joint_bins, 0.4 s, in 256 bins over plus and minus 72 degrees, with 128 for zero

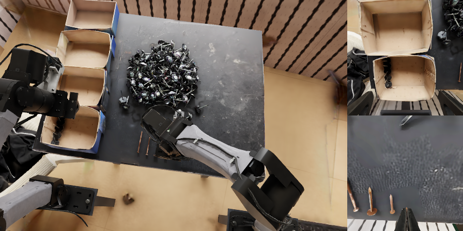R joints 57 109 72 -49 1 58, 186 -14 30, 3 4 -100, -1 -100 -4, 2. L joints -1 69 67 -71 0 -1, 242 311 188, 28 1 -96, 1 -100 0, 92. Camera 15 -39 903, 32 4 -95, 14 -99 0

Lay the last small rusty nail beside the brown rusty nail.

128 132 129 127 128 128 0 128 128 128 128 128 128 255
